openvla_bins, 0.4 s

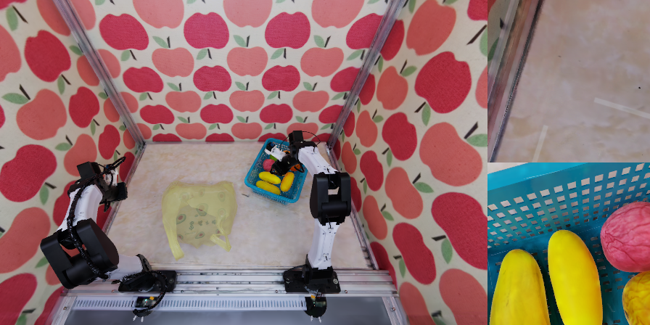R 152 28 952, -42 33 85, 63 -57 53, 55. L -517 134 837, -14 21 97, 96 -22 19, 28. Camera 879, -1 -64 -77

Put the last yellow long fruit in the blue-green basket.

127 120 109 128 164 169 255 128 128 128 128 128 128 77
